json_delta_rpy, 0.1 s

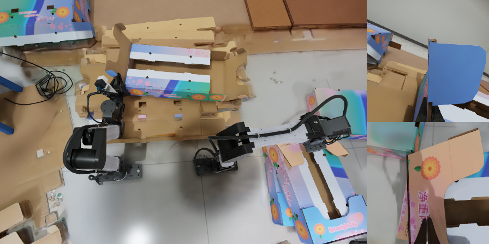R 32 -582 235, 5 -55 -83, -100 -6 -1, 0. L 388 192 232, 98 -7 16, -13 -90 41, 3. Camera -151 -29 1017, 36 -6 -93, -8 -100 3

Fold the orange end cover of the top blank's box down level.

{"right": {"position": {"x": -0.9, "y": -0.2, "z": -1.1}}, "left": {"grip": 0.00}}
